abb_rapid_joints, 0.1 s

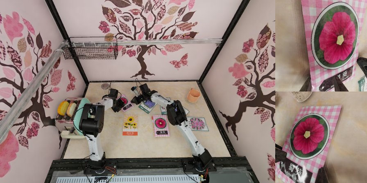R joints 32 155 132 -27 -35 -2, 492 118 14, 13 76 -63, 76 -48 -43, 0. L joints -8 112 70 -23 14 -48, 431 203 22, 37 -28 -88, 50 -74 45, 35. Camera -129 73 881, 65 -1 -76, -2 -100 -1
T_ROB_R: MoveAbsJ [32.1,155.4,131.8,-27.1,-35.5,-2.0], vmax, fine, tool0;
T_ROB_R: g_MoveTo 0.0;
T_ROB_L: MoveAbsJ [-8.3,112.2,70.5,-22.8,13.9,-47.7], vmax, fine, tool0;
T_ROB_L: g_MoveTo 35.0;

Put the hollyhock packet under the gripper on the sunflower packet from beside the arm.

T_ROB_R: MoveAbsJ [32.8,155.0,133.8,-31.5,-36.2,-2.4], vmax, fine, tool0;
T_ROB_L: MoveAbsJ [-5.7,109.7,61.8,-2.9,26.7,-51.5], vmax, fine, tool0;
T_ROB_L: g_MoveTo 22.9;
